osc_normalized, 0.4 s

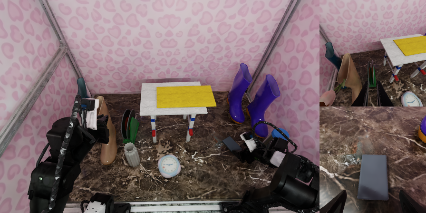R 278 -362 46, 65 39 -65, 51 -86 -2, 83. L 229 256 416, 92 -19 -34, -20 -98 -1, 15. Camera -119 55 892, 64 1 -77, -1 -100 -2

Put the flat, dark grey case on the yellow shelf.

[0.010, 0.006, -0.008, -0.001, -0.001, -0.009, -0.81, 0.000, 0.000, 0.000, 0.000, 0.000, 0.000, 0.67]
